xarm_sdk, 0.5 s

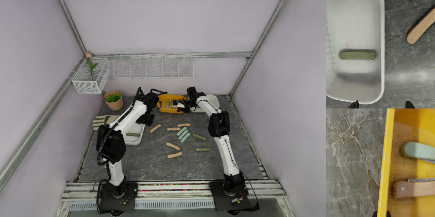R 536 -65 54, 16 60 -79, 98 0 20, 6. L 338 180 171, 16 19 -97, -17 -96 -22, 45. Camera -124 70 875, 64 -1 -77, -2 -100 1
right.set_servo_cartesian([536.3, -65.4, 53.9, 165.9, -35.8, 98.2])
right.set_gripper_position(56)
left.set_servo_cartesian([338.2, 180.3, 171.4, -167.4, -6.9, -11.6])
left.set_gripper_position(411)

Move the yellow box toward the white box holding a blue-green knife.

right.set_servo_cartesian([534.3, -65.9, 51.0, 167.0, -35.6, 97.3])
right.set_gripper_position(0)
left.set_servo_cartesian([362.6, 194.1, 80.7, -167.6, -8.9, -12.2])
left.set_gripper_position(414)
